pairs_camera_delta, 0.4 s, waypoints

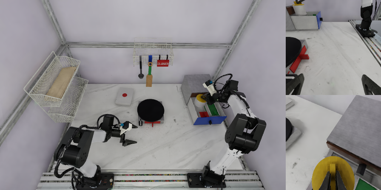R 409 13 929, -43 -3 90, 83 -40 38, 9. L -46 243 835, 97 17 17, -1 76 -65, 92. Camera 890, 1 -65 -76

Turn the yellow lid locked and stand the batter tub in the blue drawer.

R: position x=+2 y=+19 z=+27 rotation rx=+0.6 ry=+0.4 rz=-0.2 grip=-7 | L: position x=+0 y=+0 z=+0 rotation rx=+0.0 ry=+0.1 rz=+0.0 grip=+1
